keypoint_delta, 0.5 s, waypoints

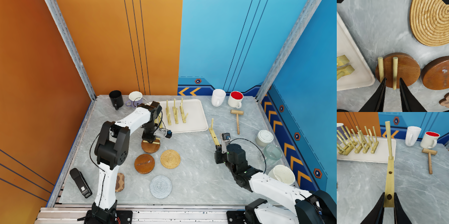R 259 784 435, -14 51 85, 99 -1 17, 18. L -91 831 507, 1 100 1, -15 1 -99, 28. Camera 874, 0 76 65, 100 0 0

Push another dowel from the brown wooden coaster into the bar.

R500501500516498504481499498 L498518498496499492496500501
